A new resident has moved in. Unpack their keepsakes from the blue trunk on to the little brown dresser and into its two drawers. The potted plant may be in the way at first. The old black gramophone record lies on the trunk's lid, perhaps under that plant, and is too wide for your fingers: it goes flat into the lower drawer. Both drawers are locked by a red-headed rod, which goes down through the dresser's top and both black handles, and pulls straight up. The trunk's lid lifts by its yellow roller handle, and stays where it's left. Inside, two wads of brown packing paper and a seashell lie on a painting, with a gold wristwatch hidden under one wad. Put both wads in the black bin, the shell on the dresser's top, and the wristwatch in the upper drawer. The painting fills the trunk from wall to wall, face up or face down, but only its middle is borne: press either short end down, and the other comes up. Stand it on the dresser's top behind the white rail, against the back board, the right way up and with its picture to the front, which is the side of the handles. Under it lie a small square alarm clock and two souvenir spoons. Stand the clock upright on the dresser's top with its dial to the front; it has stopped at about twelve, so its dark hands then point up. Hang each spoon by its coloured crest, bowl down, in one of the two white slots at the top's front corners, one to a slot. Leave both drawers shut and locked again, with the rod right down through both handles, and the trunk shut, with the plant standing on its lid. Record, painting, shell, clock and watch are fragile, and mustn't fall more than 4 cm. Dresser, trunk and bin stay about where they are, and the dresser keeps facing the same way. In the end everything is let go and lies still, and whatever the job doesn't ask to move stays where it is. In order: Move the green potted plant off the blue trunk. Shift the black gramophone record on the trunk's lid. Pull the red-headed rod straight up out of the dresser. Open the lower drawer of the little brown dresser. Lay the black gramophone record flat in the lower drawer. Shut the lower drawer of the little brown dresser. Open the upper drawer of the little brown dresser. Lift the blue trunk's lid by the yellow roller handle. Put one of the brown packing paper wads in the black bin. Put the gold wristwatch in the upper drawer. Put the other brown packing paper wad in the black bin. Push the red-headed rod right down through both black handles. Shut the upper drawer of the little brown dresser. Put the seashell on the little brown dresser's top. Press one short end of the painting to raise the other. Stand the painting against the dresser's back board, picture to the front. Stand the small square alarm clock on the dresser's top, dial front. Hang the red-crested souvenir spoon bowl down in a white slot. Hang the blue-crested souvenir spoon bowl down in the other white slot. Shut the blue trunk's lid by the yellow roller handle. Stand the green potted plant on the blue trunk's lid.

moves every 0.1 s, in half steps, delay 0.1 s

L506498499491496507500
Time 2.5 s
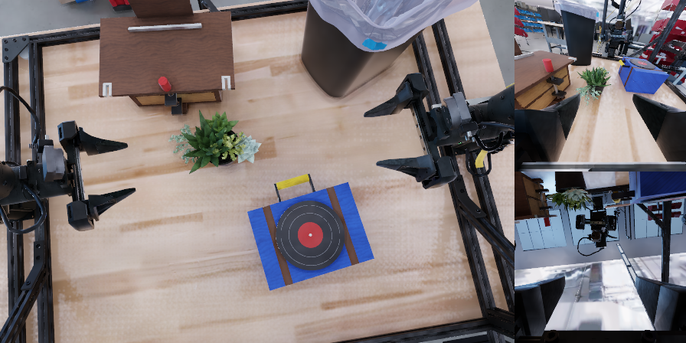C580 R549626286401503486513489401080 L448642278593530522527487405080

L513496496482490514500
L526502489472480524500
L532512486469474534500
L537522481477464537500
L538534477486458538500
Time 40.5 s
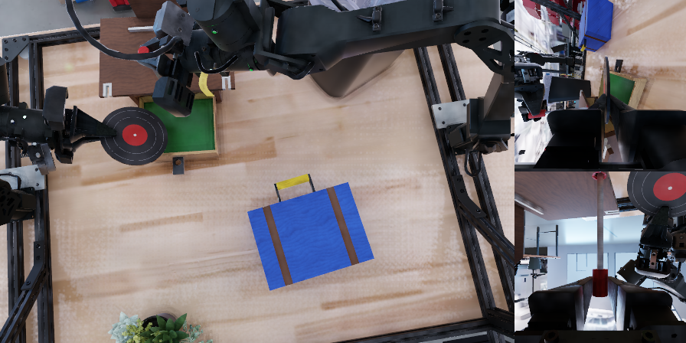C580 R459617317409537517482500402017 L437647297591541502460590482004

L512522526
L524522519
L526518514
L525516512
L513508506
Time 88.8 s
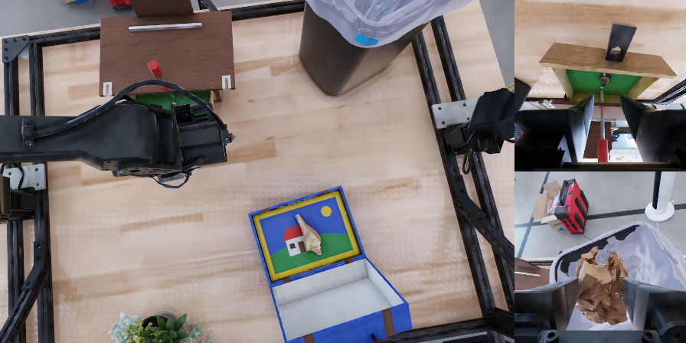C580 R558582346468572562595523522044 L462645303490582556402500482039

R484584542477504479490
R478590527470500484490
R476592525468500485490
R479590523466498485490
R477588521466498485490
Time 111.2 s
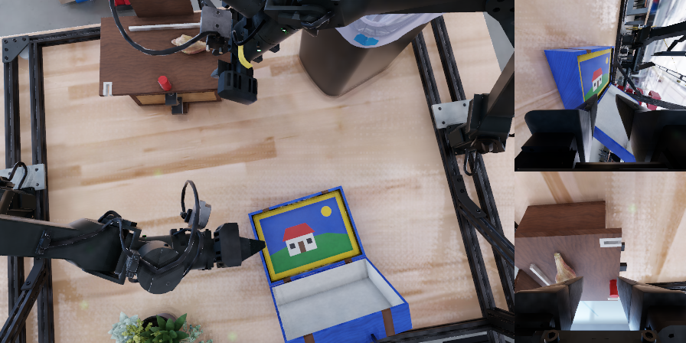C580 R489637318442581501502503400033 L505648244591541507541409512027

R577532396504470486489
R579532396504470486489
R577532396504468486489
R579530396504468486489
R579532396504470486491
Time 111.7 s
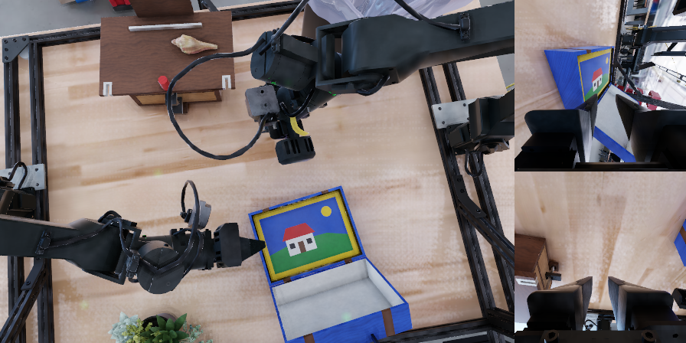C580 R508644291453587489530504405014 L505649244591542507541409512027

R579530396504470486493
R579530396504470486494
R579530396504470486495
R579530396504470486500
R572526405504472488500
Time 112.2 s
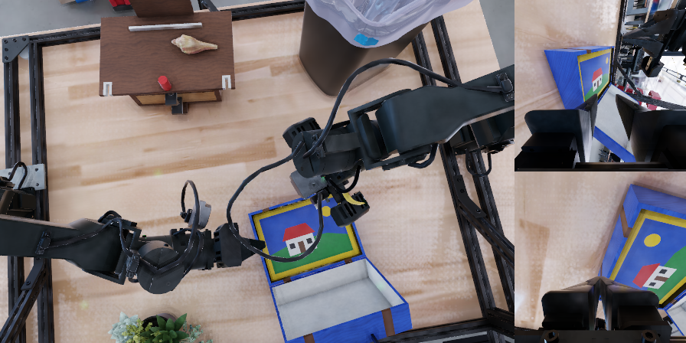C580 R528651265467593481555502416000 L505649244591542507541409512027

R566524416504474488500
R549518438503482490500
R537514455501486494500
R517508478501494496500
R507504493
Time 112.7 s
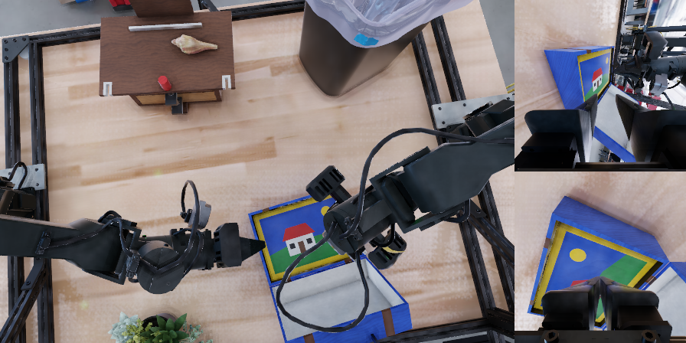C580 R539654251476595478567500426000 L505649244591542507541409512027

hold
hold
hold
R500516502
R500532500
R498530500
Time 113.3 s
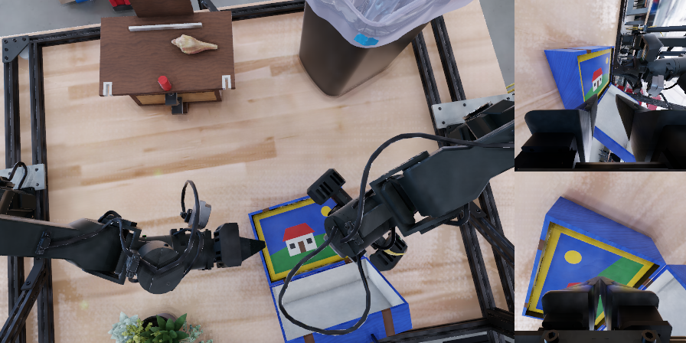C580 R539657251477595479567500426000 L505649244591542507541409512027

R500522500
R500516500
R500516500
R500516500
R500518500
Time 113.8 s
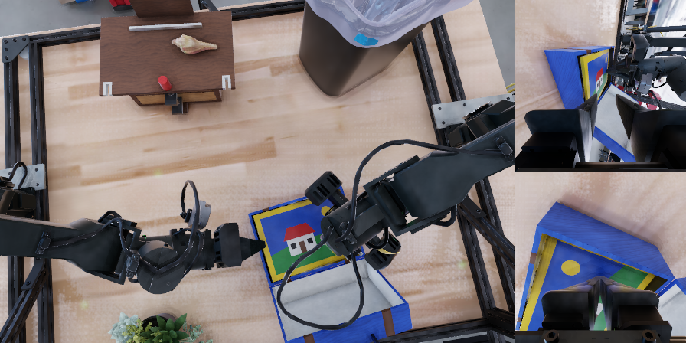C580 R539662251477595479567500425000 L505649244591542507541409512027

R500510502
hold
hold
hold
hold
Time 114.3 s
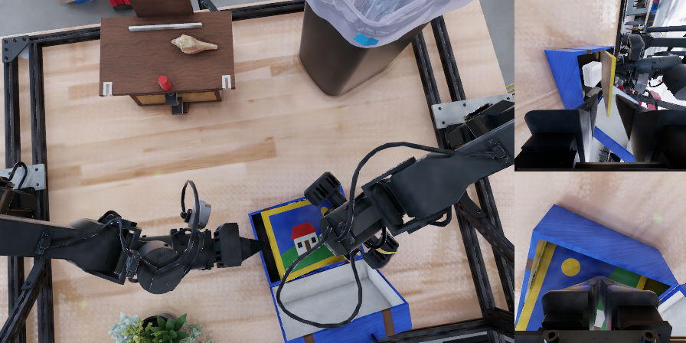C580 R539663251477595479567500425000 L505649244591542507541409512027

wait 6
L508500501500502502500
L518498501497502508500
L526498502497500510500
L526502502497500510500
L532508502
L536516503
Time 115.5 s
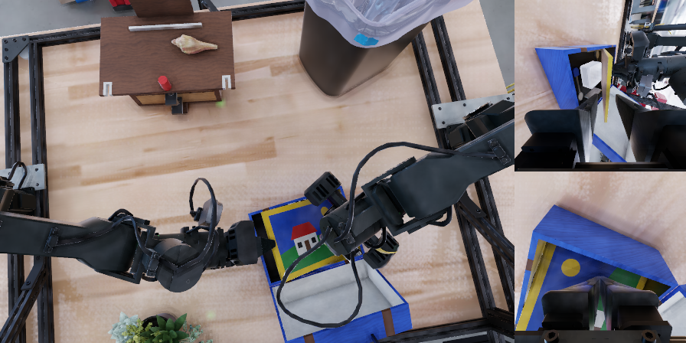C580 R539663251477595479567500425000 L510649244588547505546412514027

L534518501
L532516501
L520508501500500500472
L506502499500500500472
L500500500500500500484
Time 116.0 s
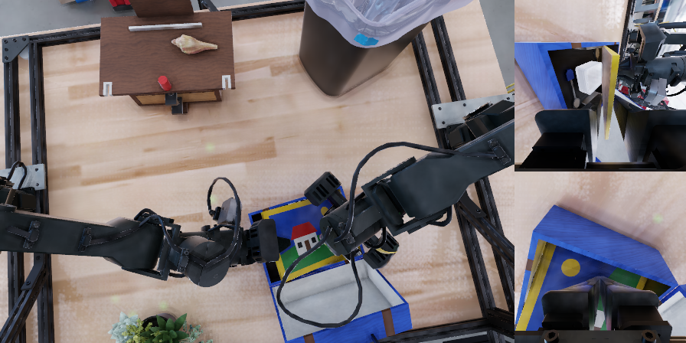C580 R539663251477595479567500425000 L516652245588548505546413514006

L500500500500500500494
L500500500500500500494
L500500500500500500494
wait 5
R512476504
R527454510
R536434517500496502505 L496482499
R543428522500492502505 L492466499
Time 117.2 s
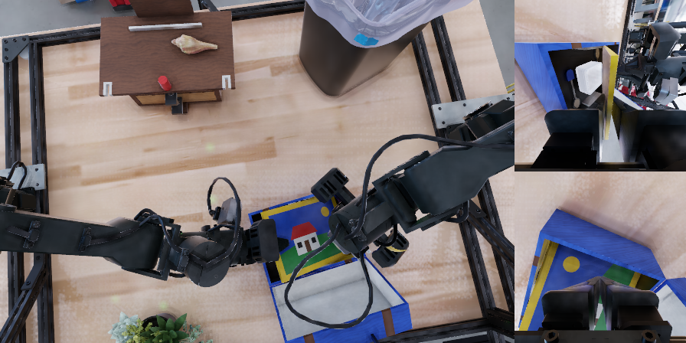C580 R544655253477595479567500426000 L516652245588548505547413514006

R539444522499478504517 L490446499
R532462519497466506517 L488436498
R524480516495456505527 L480440513506504499494
R518484513493452505519 L474450527514506500494
R515490508492450503528 L458468557526514502494
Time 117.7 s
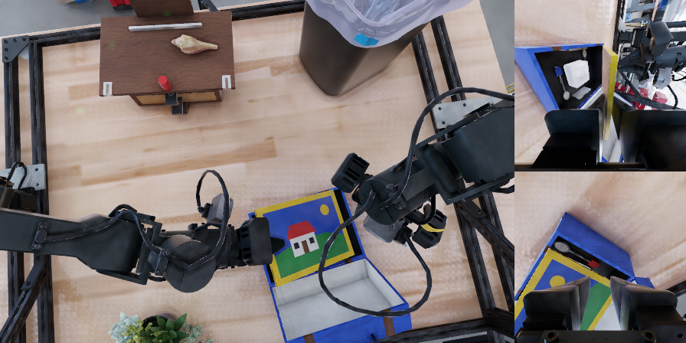C580 R551646257481593469586500448032 L512638247588547505547412509006

R512492504492448503519 L445476575534518503494
R508496501492450501528 L437480590540522502494
R506496501490450501519 L435476592543524498494
R508496499490450501520 L432476595543524496494
R506496499490450503511 L432476595543524494494
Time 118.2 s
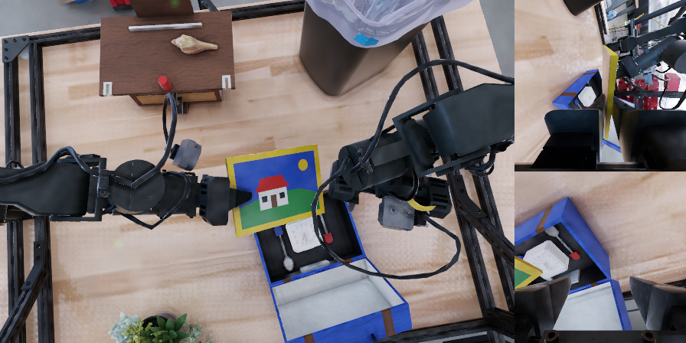C580 R553644258497589455599498489071 L497631269589545503544415472006

R508498499492450503506 L432474595543524494494
R512496504491450505500 L432476595544522492494
R513494508495460505500 L432476593544520492494
R517494508497470504500 L432476593544520490494
R509498505500486502500 L432478595544518490494
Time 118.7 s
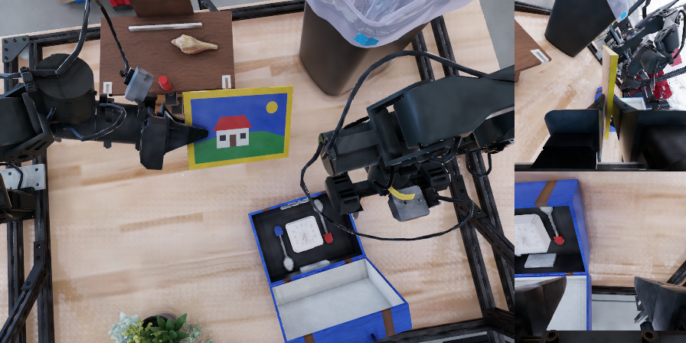C580 R556643259512586451597501526077 L480624294593537501529429436006

L430478595542518490494
L430482595542516490494
L432484595544514490494
L432488595544512490494
L430490595542510492494
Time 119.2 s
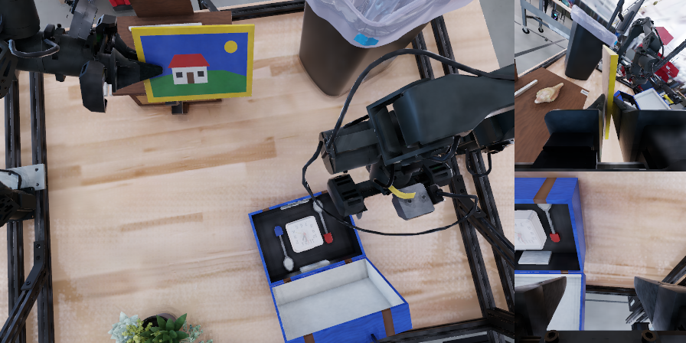C580 R556643259513586451596501528077 L463620318596528501513456411006

L430496597541508494494
L432498597543508494494
L437500590539506493494
L440502582537504495494
L455504562527502498494
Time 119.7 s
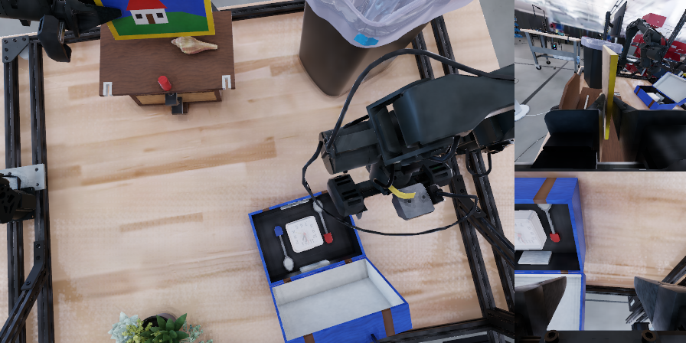C580 R556643259513586451596501528077 L446619342598521504507488401006

L467504546520502499494
L485502522510500499494
L495500507
hold
hold
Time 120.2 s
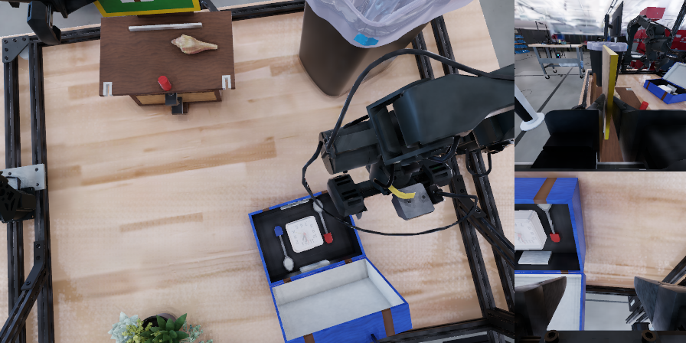C580 R556643259513586451596501528077 L442620348598520506506497400006

hold
R480506497 L501518508496502499494
R460514494 L500538516492502499494
R437520491 L500540516490500499494
R427526490500498500500 L498534512492500499494
R423526487 L499526508
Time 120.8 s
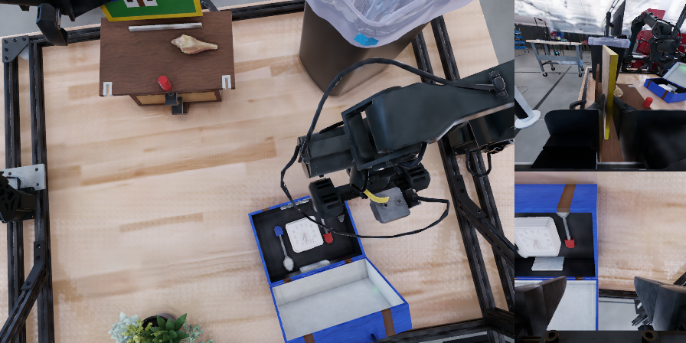C580 R546647257514586452596501528077 L442627351598520504506492401006

R423528487 L499526504494500499494
R423526487 L500514502496500499518
R425524489500498502500 L500504500498500500518
R439520489 L500500498500500500515
R453516491
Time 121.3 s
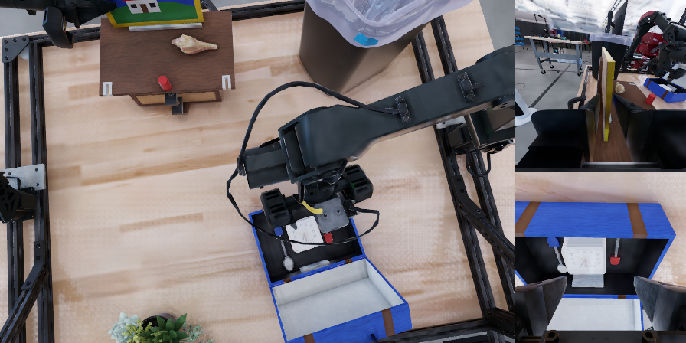C580 R527654255513586452595502530077 L442630351598519504506490401022

R477506495
R494502499
hold
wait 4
L488498500
L474494498
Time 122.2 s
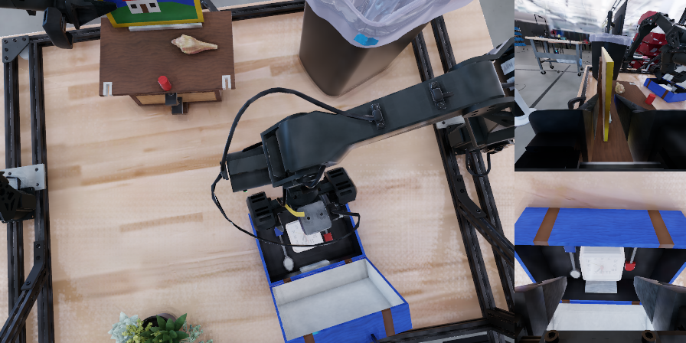C580 R524655254513586452595502530077 L441630351598520504506490401023

L466492499
L466492497
R501516490 L468492499
R505530478 L468494499
R508540475 L470494500
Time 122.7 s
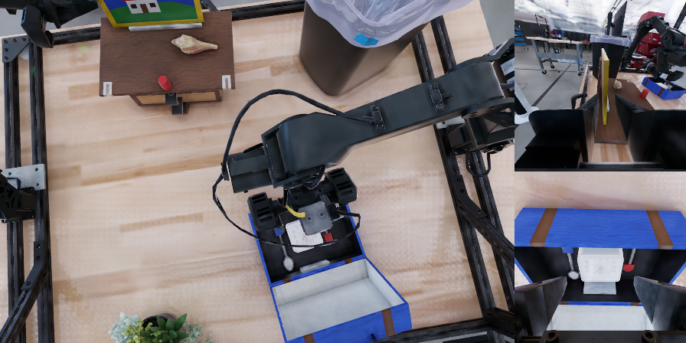C580 R525658252514586452595502530077 L433628351598520504506490401023

R505538477 L472494498
R505536478 L476494501
R505534478 L480494499
R504520488498500500492 L490496501
R501508496498500500492
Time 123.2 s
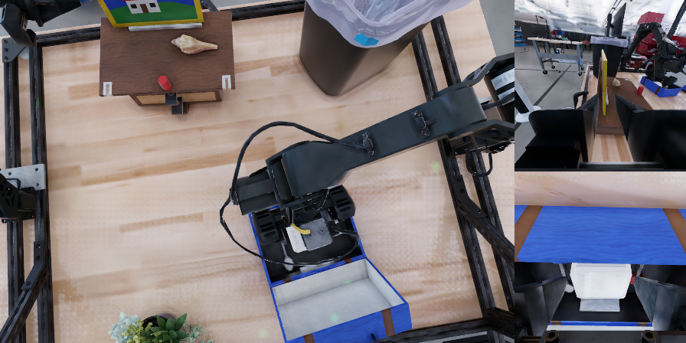C580 R527666247514586452595502530075 L427627351598520504506491401023

R500500500500500500484
R500500500500500500484
R500500498500500500484
R500500500500500500486
R498498500500500500492
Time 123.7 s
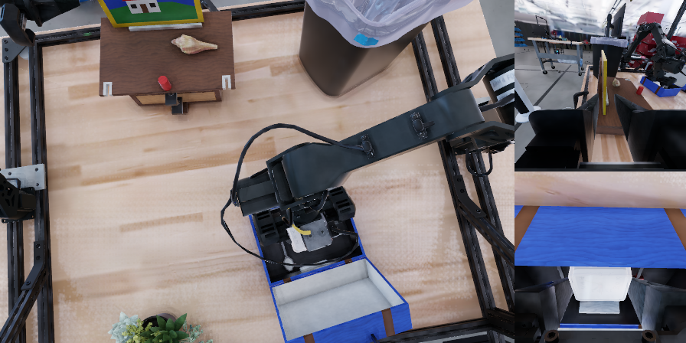C580 R527666247514586451595501530059 L427627351598519504506491401023

R498500500500500500492
R500480500500500500492
R502460502
R500442502
R502436500
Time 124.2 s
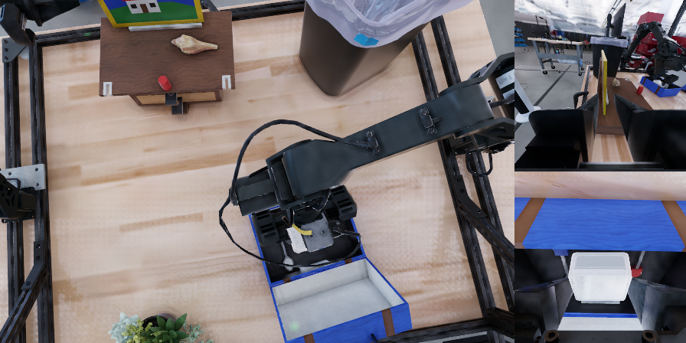C580 R527660248514586452595501530059 L427627351598519504506491401023

R502444500
R500454500
R500476500
R500492500
hold
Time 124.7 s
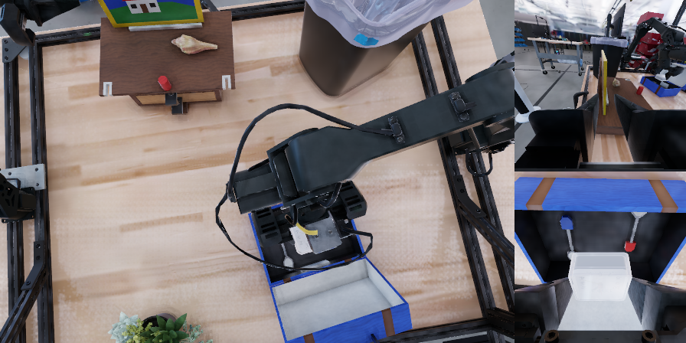C580 R527651248514586451595501530059 L427627351598519504506491401023

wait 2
R488494510499512508490 L499492482495496507500
R477490521498522514490 L499482462492494513500
R462484537497538524490 L511474439484492524511
R455478544496546532490 L520468428479490531511
R448478551495552534490 L545468422471490536514
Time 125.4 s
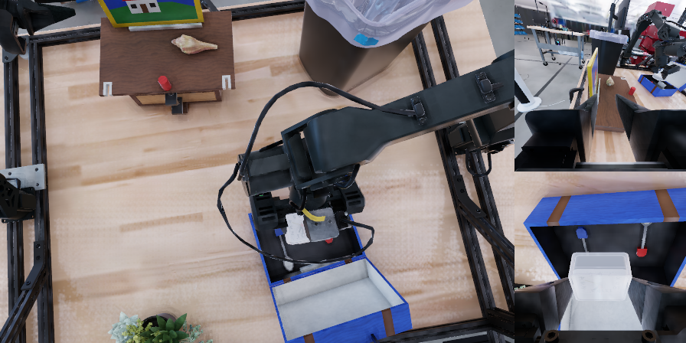C580 R520648254489586450598517508059 L429622340594534506513483402032

R446474553497554536490 L564470422468492540509
R448474555497556536490 L580474431468500540512
R448474553495554536490 L586474437470504540508
R448474555495554536490 L580474447479508535500
R448474555495554536490 L571476453482508530500
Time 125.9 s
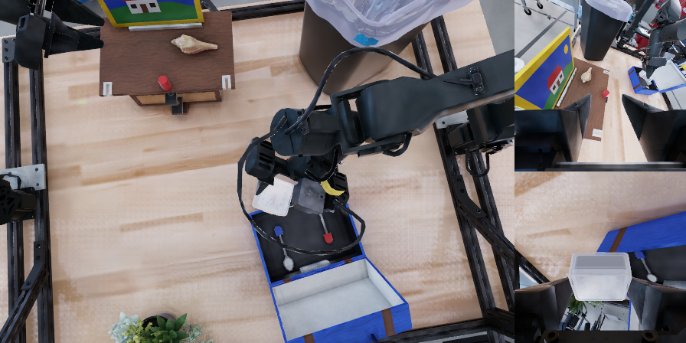C580 R507643267443574464582545464059 L448615323576564493522465409047

R448470555495554538490 L551482469489508523500
R452472556495554536490 L538486475492508517500
R451472558495556536490 L518492488497504510500
R452472556495554536490 L505498495
R452472556495554538490 L500500502
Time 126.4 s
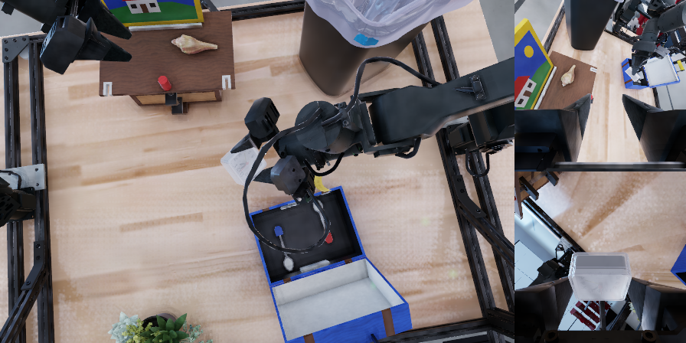C580 R494637281414551498539563433059 L456612318567572485522462410047

R454472556495554536490 L500500500
R454472556493554535490
R454470556493554537490
R456472556495554538490
R456472556495556536490
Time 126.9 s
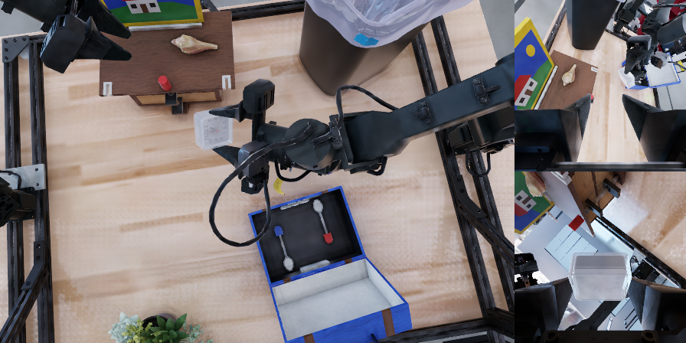C580 R482630295411522539484565426059 L456612318567573485522462410047

R456472556495554536490
R456472556495554538490
R458472555495554538490
R458472555495554538490
R462474551495550534490
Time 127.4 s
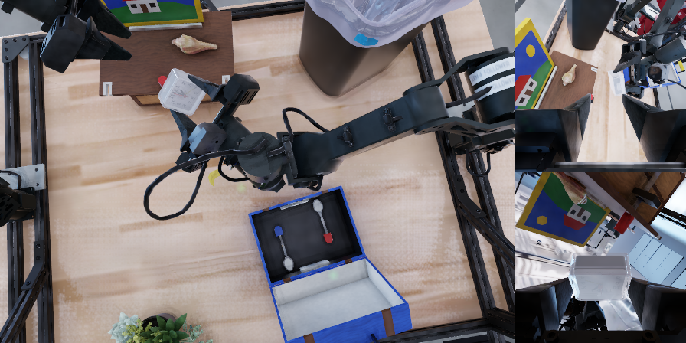C580 R470624309435498576433549444059 L456612318567573485522462410047

R465476546496546530490
R475484533495532522490
R483488522498522516490
R491494509499510508490
hold
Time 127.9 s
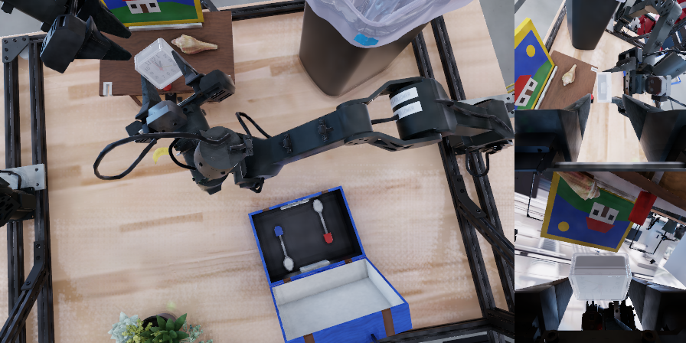C580 R464621317458490590414536464059 L456612318567573485522462410047

hold
hold
hold
L510512499
L522526499
L527534496
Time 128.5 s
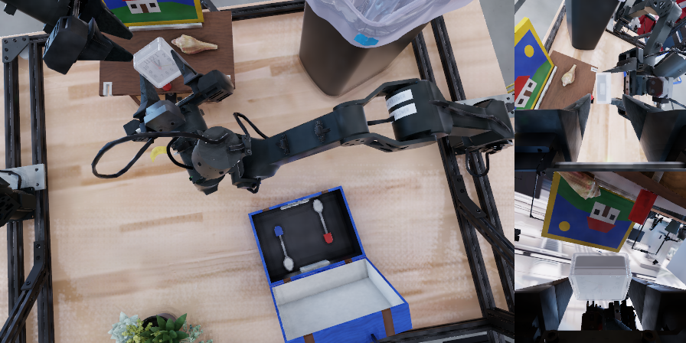C580 R464621316458490590414535464059 L458614318567573485522462410047

L527532496
L527528496
L527528496498500498500
L515518496498500498492
L504508499500500500492
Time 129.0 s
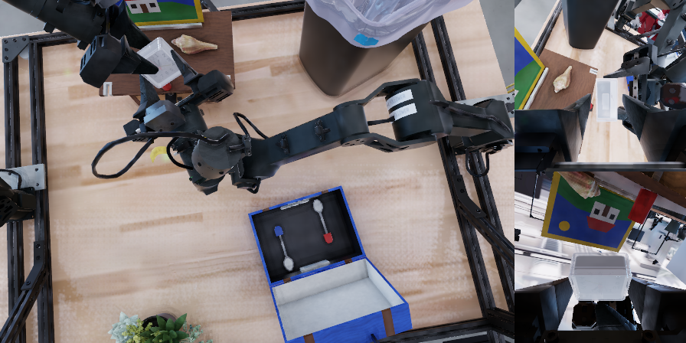C580 R464621316458490590414535464059 L464621316568572485522461410045

L500500500500500500484
L500500500500500500484
L500500500500500500484
L500500500500500500484
L500500500500500500485
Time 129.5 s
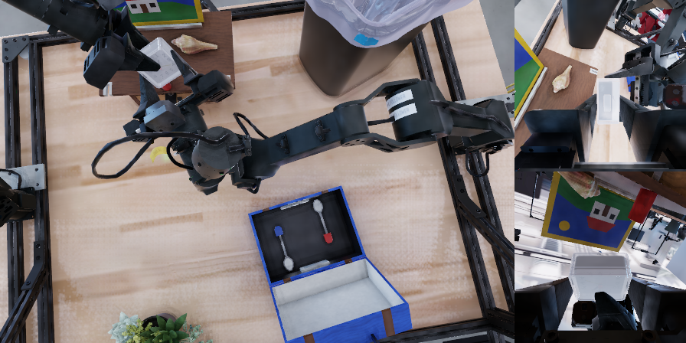C580 R464620316458490590414535464059 L464621317567572485522461410028

L500500500500500500492
L500500500500500500492
L500500500500500500492
hold
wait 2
R500502500500500500516
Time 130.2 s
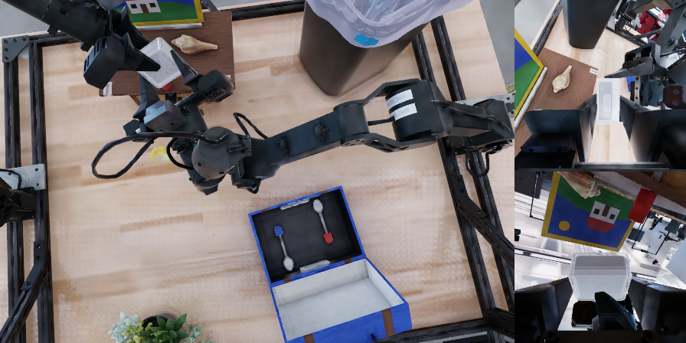C580 R464620316458490590414535464059 L464621317567572485522461410028

R500500500500500500516
R511504477500500500512
R523506451
R531512438501496494500
R535514438501492490500
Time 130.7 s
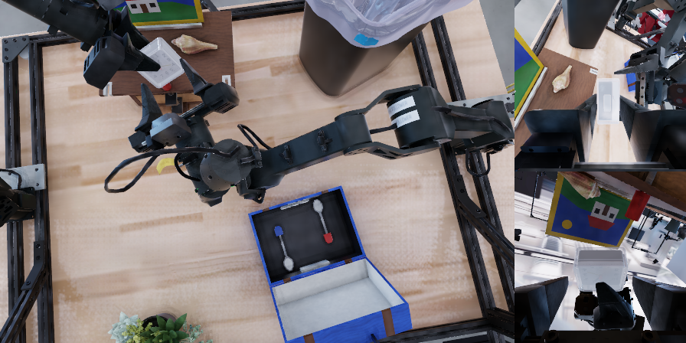C580 R468621308457490590415537463073 L464621317567572485522461410028

R537520455503480476494
R540524463507472467494
R543530464508462457489
R550532459511456451493
R553532455511452449489
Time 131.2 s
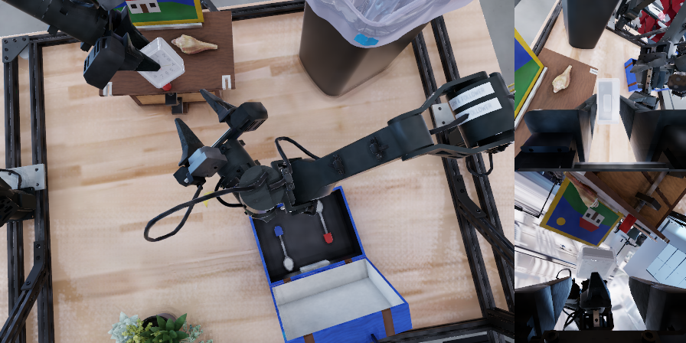C580 R479627298434503575441561446062 L464621317567572485522461410028

R553534453511452449492
R553534453512452447489 L491506507507506509490
R553534453512452447492 L480512513512510518490
R555534455512452447489 L466520524520514529490
R557534454512452447492 L458526528525518536490
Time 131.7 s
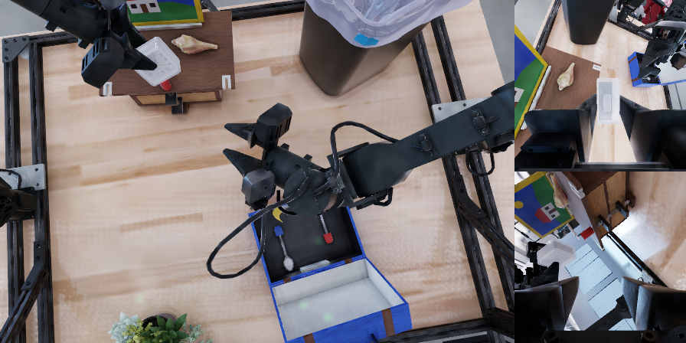C580 R493635286417533545500580440045 L461623319559580487520470407028

R557534454510452447489 L453528532531522541490
R559536454512452447492 L453528534531522541490
R559534454512452447489 L462528529525518536490
R557532455511452449492 L466528524520514529490
R557534454510452447490 L482536514512508516490
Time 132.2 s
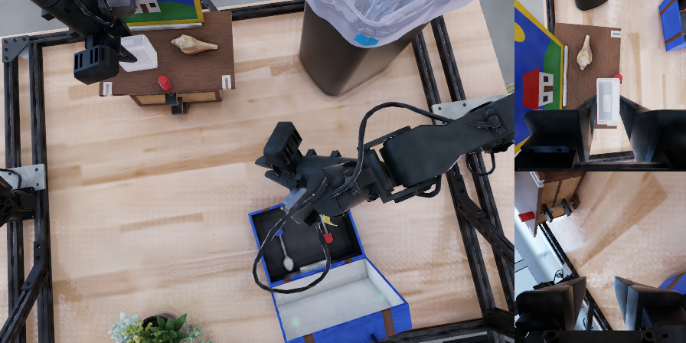C580 R508643275428568516558570459028 L450630326529596500508497400028

R559532454509452449493 L491542507505504507490
R561532456512452447500 L498536502
R561534454512452447500 L500526500
R563532456512452447500 L500514500500500500515
R563532456509452449500 L500504500500500500515
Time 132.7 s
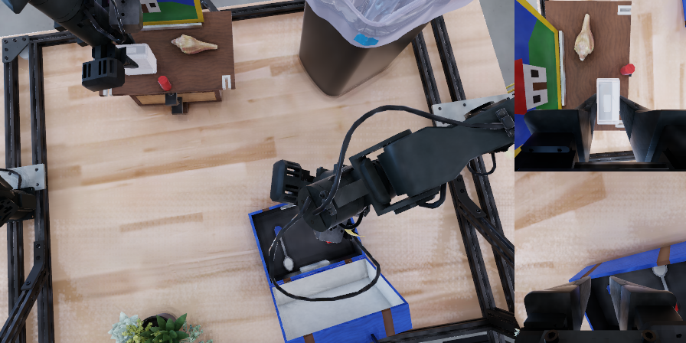C580 R524650264464593500593536495022 L449638327527596502506500400030

R558528460509456453500 L502502500500500500511
R552526463508460457500
R540520471507470467500
R529514480506478475500
R516508490502488488500
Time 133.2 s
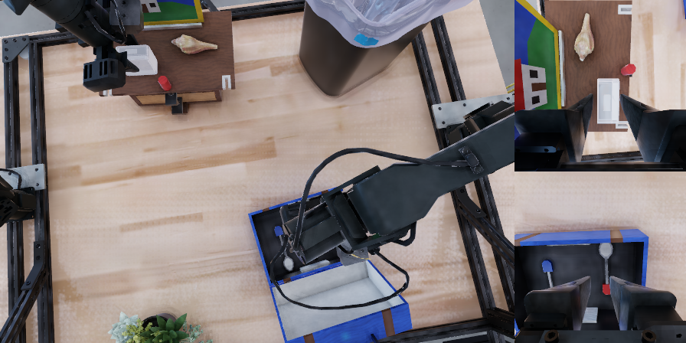C580 R536656256497600499597503526022 L449638327527596502506500400041

R503502496
hold
hold
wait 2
L494476499
L486454500
